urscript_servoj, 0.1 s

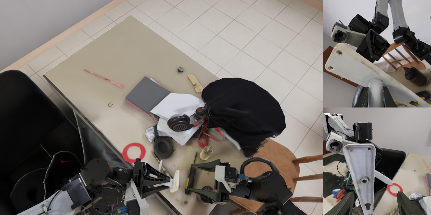R joints 43 40 17 20 -41 0, 122 -48 237, 11 99 -4, 99 -11 -4, 62. L joints -48 47 15 30 42 52, 103 28 226, 0 -100 -2, -64 2 -77, 20. Camera 25 44 847, 44 2 -90, 8 -100 2
servoj([0.7419, 0.6934, 0.3005, 0.3405, -0.7188, 0.0049]) # right
rq_move(84) # right
servoj([-0.8322, 0.8247, 0.2615, 0.5301, 0.7341, 0.8996]) # left
rq_move(199) # left

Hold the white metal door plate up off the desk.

servoj([0.6056, 0.6319, 0.4232, 0.1369, -0.6903, -0.0273]) # right
rq_move(83) # right
servoj([-0.8173, 0.8447, 0.3387, 0.3681, 0.8072, 1.0010]) # left
rq_move(255) # left
